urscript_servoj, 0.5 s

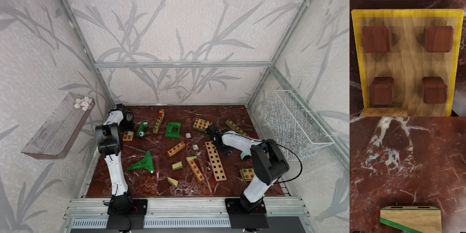R joints 25 100 61 -48 35 84, 317 -265 62, 28 -50 -82, -87 -50 1, 84. L joints 12 134 107 -54 3 11, 477 393 17, 16 -1 -99, -1 -100 1, 63. Camera -116 56 886, 64 0 -77, -1 -100 -1
servoj([0.4321, 1.7478, 1.0594, -0.8309, 0.6056, 1.4626]) # right
rq_move(26) # right
servoj([0.2012, 2.3328, 1.8637, -0.9492, 0.0463, 0.1989]) # left
rq_move(83) # left

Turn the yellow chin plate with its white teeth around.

rq_move(27) # right
servoj([0.2003, 2.3342, 1.8684, -0.9444, 0.0381, 0.1934]) # left
rq_move(195) # left
